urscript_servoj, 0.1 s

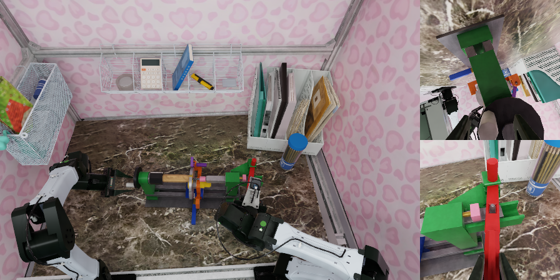R joints 58 59 44 -47 54 61, 232 -194 181, 83 -19 -53, -26 -96 -5, 16. L joints 13 99 68 -61 57 -60, 318 234 133, 15 -82 -55, 93 -7 36, 46. Camera -88 -45 979, 57 -3 -82, -5 -100 0
servoj([1.0200, 1.0350, 0.7624, -0.8259, 0.9471, 1.0688]) # right
rq_move(210) # right
servoj([0.2336, 1.7351, 1.1822, -1.0724, 0.9862, -1.0510]) # left
rq_move(130) # left

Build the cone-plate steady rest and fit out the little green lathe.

servoj([0.9503, 0.8898, 0.6564, -0.7096, 0.8631, 0.8179]) # right
rq_move(216) # right
servoj([0.2756, 1.7553, 1.2287, -1.1958, 0.9907, -0.9629]) # left
rq_move(132) # left
